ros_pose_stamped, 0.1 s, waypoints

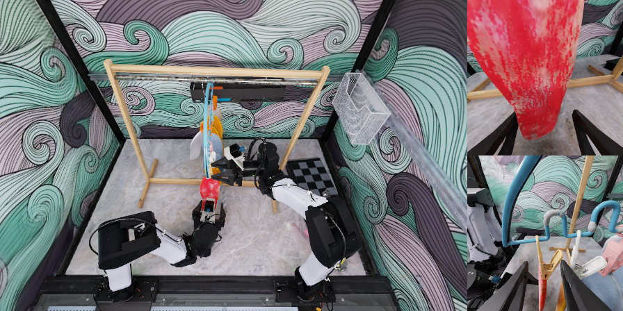R 304 3 297, -6 100 0, 100 6 1, 44. L 276 27 107, 99 -8 -15, -9 -99 -11, 76. Camera -129 -61 880, 65 0 -76, 0 -100 0
right_pose: {position: {x: 0.3039, y: 0.0032, z: 0.2968}, orientation: {x: -0.483, y: -0.517, z: -0.487, w: 0.512}}
right_gripper: {position: 0.0437}
left_pose: {position: {x: 0.2757, y: 0.0268, z: 0.1069}, orientation: {x: -0.754, y: 0.071, z: -0.653, w: 0.009}}
left_gripper: {position: 0.0757}

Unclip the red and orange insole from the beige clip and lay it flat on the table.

right_pose: {position: {x: 0.3085, y: 0.0085, z: 0.2953}, orientation: {x: -0.498, y: -0.508, z: -0.490, w: 0.504}}
right_gripper: {position: 0.0434}
left_pose: {position: {x: 0.2847, y: 0.0229, z: 0.1056}, orientation: {x: -0.754, y: 0.073, z: -0.652, w: 0.003}}
left_gripper: {position: 0.0754}
